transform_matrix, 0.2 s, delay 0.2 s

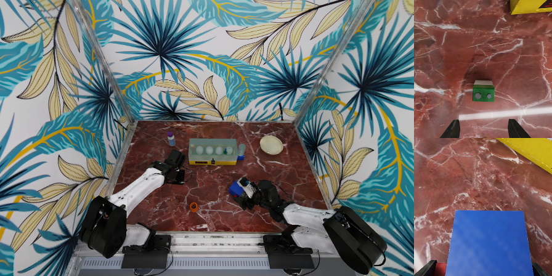R 220 -120 35, 51 60 -62, 75 -66 -3, 83. L 273 199 88, 35 -2 -94, -8 -100 0, 45. Camera -106 55 889, 62 -1 -78, 0 -100 1
right matrix: 0.423 0.751 0.507 0.220 0.447 -0.660 0.604 -0.120 0.788 -0.029 -0.615 0.035; gripper: 0.083
left matrix: 0.935 -0.077 0.346 0.273 -0.073 -0.997 -0.025 0.199 0.347 -0.002 -0.938 0.088; gripper: 0.045

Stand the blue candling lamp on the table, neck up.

right matrix: 0.386 0.746 0.543 0.230 0.426 -0.666 0.612 -0.116 0.818 -0.005 -0.575 0.047; gripper: 0.082
left matrix: 0.936 -0.077 0.344 0.273 -0.073 -0.997 -0.024 0.199 0.345 -0.003 -0.939 0.088; gripper: 0.044
